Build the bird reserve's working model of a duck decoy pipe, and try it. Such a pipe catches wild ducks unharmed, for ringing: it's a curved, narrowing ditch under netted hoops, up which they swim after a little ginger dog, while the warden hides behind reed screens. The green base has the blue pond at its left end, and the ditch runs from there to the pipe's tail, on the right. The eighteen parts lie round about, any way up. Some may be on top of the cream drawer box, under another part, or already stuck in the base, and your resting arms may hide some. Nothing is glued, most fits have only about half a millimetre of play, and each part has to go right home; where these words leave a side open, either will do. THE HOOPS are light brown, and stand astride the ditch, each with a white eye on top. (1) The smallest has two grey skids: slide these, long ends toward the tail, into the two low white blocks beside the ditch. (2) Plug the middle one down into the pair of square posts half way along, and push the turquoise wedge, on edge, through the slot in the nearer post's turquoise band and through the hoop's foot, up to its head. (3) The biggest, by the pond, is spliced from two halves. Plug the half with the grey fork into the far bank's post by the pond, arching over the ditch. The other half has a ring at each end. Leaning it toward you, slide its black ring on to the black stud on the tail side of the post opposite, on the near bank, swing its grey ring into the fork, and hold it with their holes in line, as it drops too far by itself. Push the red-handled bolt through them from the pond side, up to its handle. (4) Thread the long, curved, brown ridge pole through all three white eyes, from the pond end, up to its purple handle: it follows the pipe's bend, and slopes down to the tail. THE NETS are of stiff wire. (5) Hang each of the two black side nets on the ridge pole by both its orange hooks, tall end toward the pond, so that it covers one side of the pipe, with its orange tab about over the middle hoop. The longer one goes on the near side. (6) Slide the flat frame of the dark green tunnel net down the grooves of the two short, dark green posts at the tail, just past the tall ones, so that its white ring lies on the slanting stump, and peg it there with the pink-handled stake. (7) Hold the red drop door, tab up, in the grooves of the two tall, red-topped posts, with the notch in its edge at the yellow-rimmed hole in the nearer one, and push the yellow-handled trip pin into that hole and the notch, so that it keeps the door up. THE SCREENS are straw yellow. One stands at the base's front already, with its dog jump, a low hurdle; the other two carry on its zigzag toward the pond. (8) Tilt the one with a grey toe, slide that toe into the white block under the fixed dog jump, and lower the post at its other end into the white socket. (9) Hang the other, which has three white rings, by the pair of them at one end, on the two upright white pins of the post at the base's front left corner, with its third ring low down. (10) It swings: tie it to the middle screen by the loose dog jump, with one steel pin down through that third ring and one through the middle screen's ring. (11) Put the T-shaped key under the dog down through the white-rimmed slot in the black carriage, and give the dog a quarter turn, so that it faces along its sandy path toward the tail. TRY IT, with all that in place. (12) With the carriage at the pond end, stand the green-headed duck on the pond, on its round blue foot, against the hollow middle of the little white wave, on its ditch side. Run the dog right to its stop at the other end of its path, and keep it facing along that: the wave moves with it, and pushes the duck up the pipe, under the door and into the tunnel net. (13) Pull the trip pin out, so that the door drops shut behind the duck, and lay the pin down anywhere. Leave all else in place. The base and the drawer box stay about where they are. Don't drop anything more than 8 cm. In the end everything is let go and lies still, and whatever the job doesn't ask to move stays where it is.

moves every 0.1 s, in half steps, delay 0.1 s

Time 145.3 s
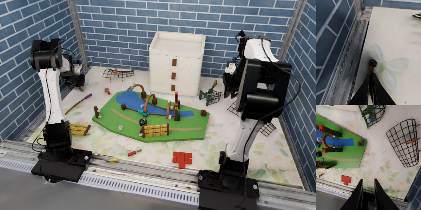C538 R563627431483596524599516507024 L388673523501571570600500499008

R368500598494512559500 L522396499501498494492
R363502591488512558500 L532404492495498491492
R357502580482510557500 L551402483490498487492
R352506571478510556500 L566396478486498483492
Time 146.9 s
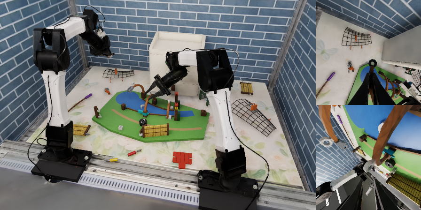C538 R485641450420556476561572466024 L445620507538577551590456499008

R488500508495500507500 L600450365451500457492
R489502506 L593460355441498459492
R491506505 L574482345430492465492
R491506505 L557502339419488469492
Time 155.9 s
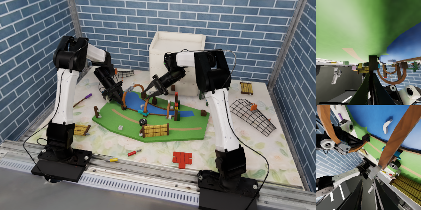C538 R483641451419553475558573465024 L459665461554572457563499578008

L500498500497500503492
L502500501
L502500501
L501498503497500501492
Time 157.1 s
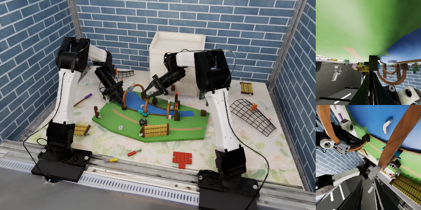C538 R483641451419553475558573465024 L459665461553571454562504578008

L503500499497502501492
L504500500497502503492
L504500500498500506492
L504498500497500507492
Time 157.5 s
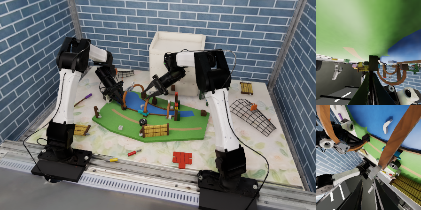C538 R483641451419553475558573465024 L459665461552571452563505578008

L504498500496500509492
L504498500493500510492
L504498500492500509492
L504498500490500509492
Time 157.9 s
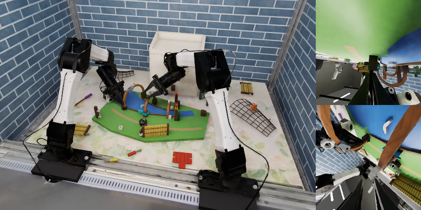C538 R483641451419553475558573465024 L460665461549572451563510577008

L504498500490498509492
L504498500490498509492
L504498500490498509492
L504498500490500509492
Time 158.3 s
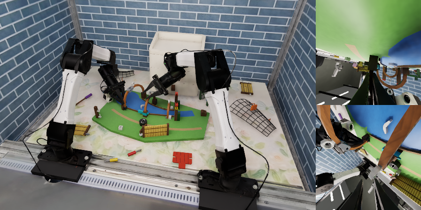C538 R483641451419553475558573465024 L460665461546571447562516577008

L504498500490500509492
L504500500491500507492
L504500500492498508492
L504500500493498506492
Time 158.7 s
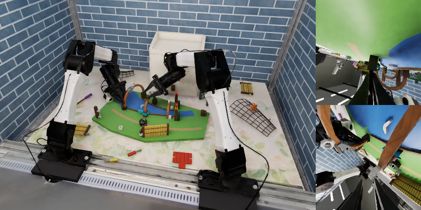C538 R483641451419553475558573465024 L460665461544570444562522576008

hold
hold
hold
hold
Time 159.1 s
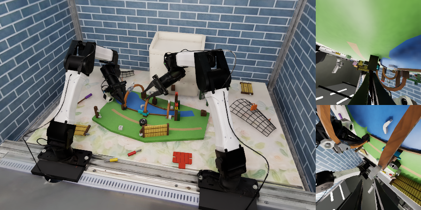C538 R483641451419553475558573465024 L460665462543570443561524576008

hold
hold
hold
hold
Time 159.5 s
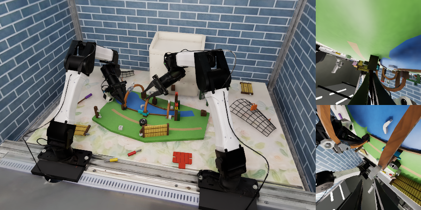C538 R483641451419553475558573465024 L460665462543570443561524576008

L503500499501500498514
L503500499501500498512
L501500498500502500510
L500492489
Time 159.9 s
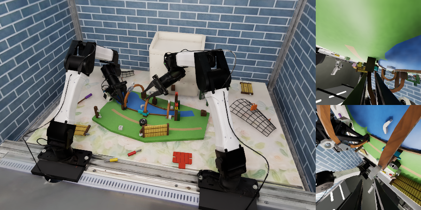C538 R483641451419553475558573465024 L460666463542573446561521576020

L500490485492500499500
L500490485492500499500
L489488500500492504500
L479486517509484510500
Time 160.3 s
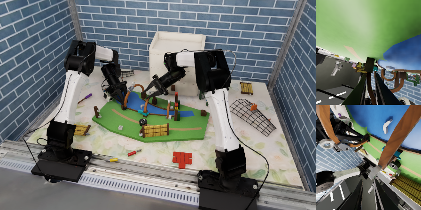C538 R483641451419553475558573465024 L460666463542572445561522576020

L464468523515484511509
L449446528519486511509
L468412554541502505505
L494388574559518499500
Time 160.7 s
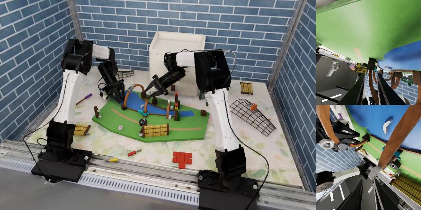C538 R483641451419553475558573465024 L454663467542577452555521581028

L532374566573534497500
L557368540576544496500
L569376502571550498500
L572386490571552498500
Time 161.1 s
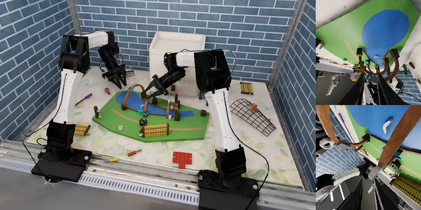C538 R483641451419553475558573465024 L460648476537588471567496574028

L569394476574558500500
L570396469578562501500
L568404449578568501500
L566414433575570502500
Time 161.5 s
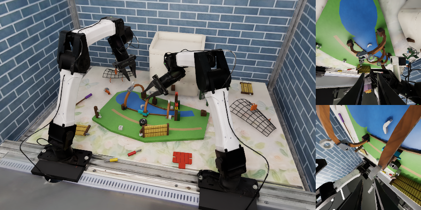C538 R483641451419553475558573465024 L474631468530595491588476541028

L551434422566568503500
L543444421562566503500
L531460418558564501500
L523470412555564500500
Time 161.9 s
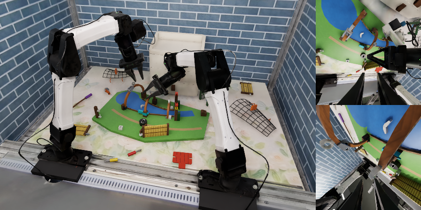C538 R483641451419553475558573465024 L482624448526597503597474500028

L508486401548564499500
L501494396545564498500
L492510398540560498500
L486524400537558496500
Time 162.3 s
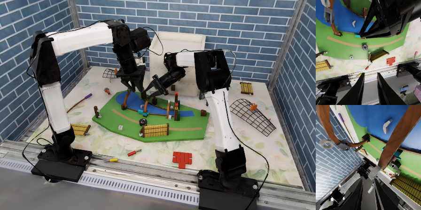C538 R483641451419553475558573465024 L480627426522597508591482463028

L484540410533554495500
L484550417529552493500
L492562427529550489500
L503570432531550485500
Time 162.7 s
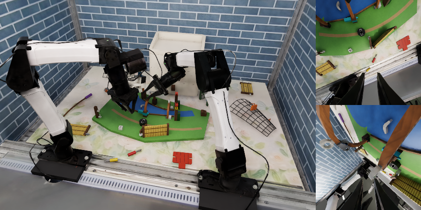C538 R483641451419553475558573465024 L473636408519598509579490439028

L521582437528546480500
L538590442526544474500
L545596461522534475500
L549598473517528475500
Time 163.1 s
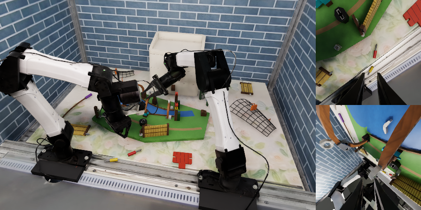C538 R483641451419553475558573465024 L468657393518598512557499418028

L544578495514514478500
L538560508510506482500
L539524510507502479500
L541502511507502479500
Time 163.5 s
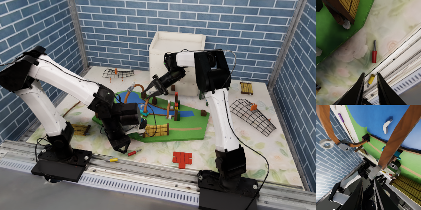C538 R483641451419553475558573465024 L467670391518598514552503415028

L537492510506502481500
L531492509505502483500
L527492507505502485500
L525492507505502485500
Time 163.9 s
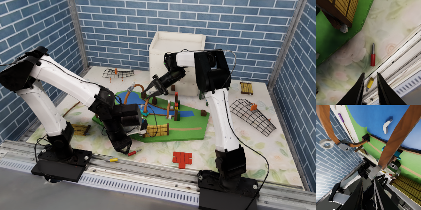C538 R483641451419553475558573465024 L469670391521597514551501414028

L522492505504500486500
L515494505504500491500
L510494502503500493500
L506496502
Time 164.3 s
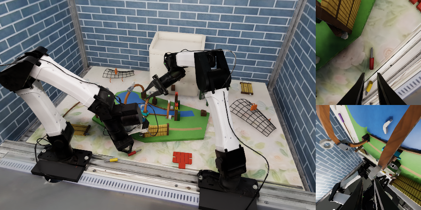C538 R483641451419553475558573465024 L472669392525595516551501414028

hold
hold
hold
hold
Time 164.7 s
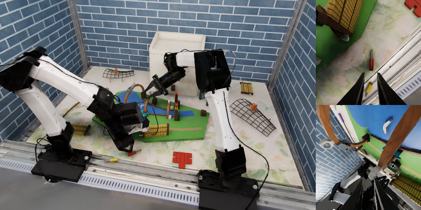C538 R483641451419553475558573465024 L473669392527595516551500414028

L509510500499500497500
L517518501500500496500
L517518501
L516524503
L514526502
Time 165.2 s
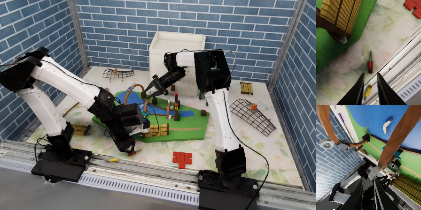C538 R483641451419553475558573465024 L474670392529594516551499414028

L512528503
L508520501
L506516502
L503516503499500502500
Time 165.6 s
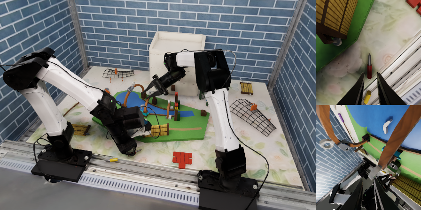C538 R483641451419553475558573465024 L475673392529594516550499414028

L498522504
L494526504499500506500
L494522504498498506500
L498514504
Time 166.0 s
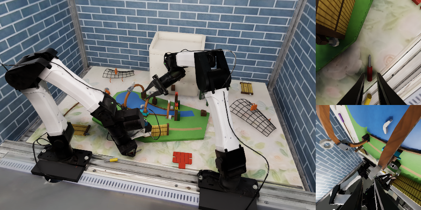C538 R483641451419553475558573465024 L475676393528595516550500413028

L501510503
L500508500
L500508500
L498508499
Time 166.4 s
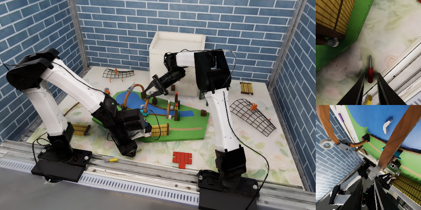C538 R483641451419553475558573465024 L475676393528595516551500414028

L498506499
hold
hold
hold
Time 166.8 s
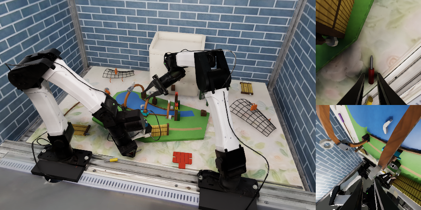C538 R483641451419553475558573465024 L475677393526595516551501414028

L501500498500502500472
L501500498500500500472
L503500499500500500489
L501500498500500500490
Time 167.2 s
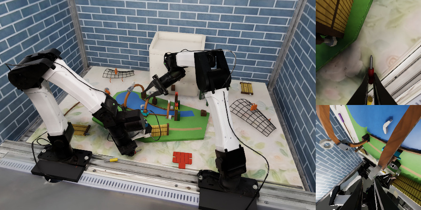C538 R483641451419553475558573465024 L475677393526595516551500414011

L501500498500500500490
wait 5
L489486500500500504490
L478472501500502511490
L483440510501508513490
L493410517500514511490
L509382539500516504490
L508372556500518504490
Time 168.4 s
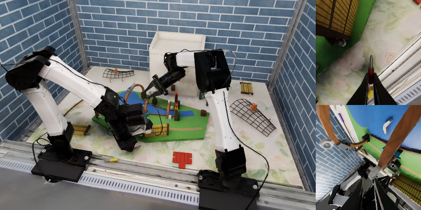C538 R483641451419553475558573465024 L476666395524596515548502412011

L497372568502520505490
L487376571501522507490
L475380572504526506490
L472380575504528506490
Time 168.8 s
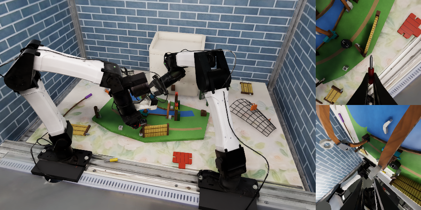C538 R483641451419553475558573465024 L480647409526595517544503410011

L469384581507530505490
L471390583507530503490
R503510499515494496476 L470404589511532505490
R506518496527486492476 L472414595514534504490
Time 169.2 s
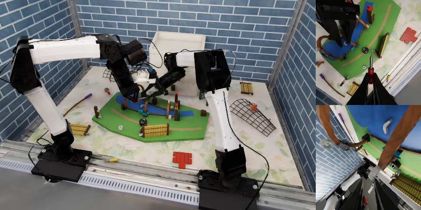C538 R483641451419553476558573466010 L478628426530593520537508407011

R530494471530482491491 L475424603515536505490
R551462448527482492500 L478430610518538503490
R564422423527482494500 L480444616520540504490
R567386411529480497500 L480454618521542507490
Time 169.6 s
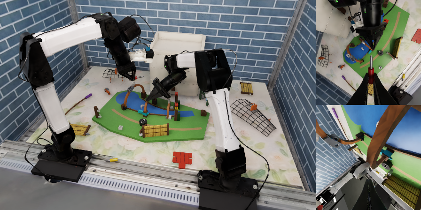C538 R487643446423559474564573476000 L475617444531592525528517405011

R557386405541474496500 L477468619520546509490
R544408393546466494500 L476474620519548511490
R521448387556454492500 L470488620516554513490
R503472388566446489500 L465498616513558516490
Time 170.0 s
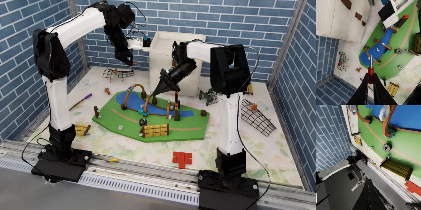C538 R495626432427564477566575499000 L471613467531590530511527404011

R485494404574440491500 L458520606507566518490
R478504425582442492500 L452536597503572519490
R474510454587444496500 L442562573494578519490
R471514472592448499500 L437580555486580518490
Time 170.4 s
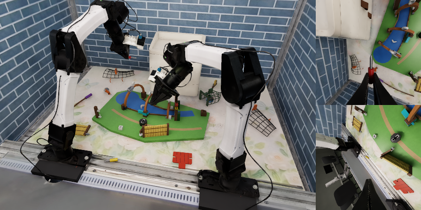C538 R491626411439576478562563547000 L461619491529592525479532407011

R480506496569464502500 L457558518486562512490
R490498513547482503500 L483528493489542504490
R496490524529494504500 L503498473494526498490
R500490520518498503500 L514482473498516495490
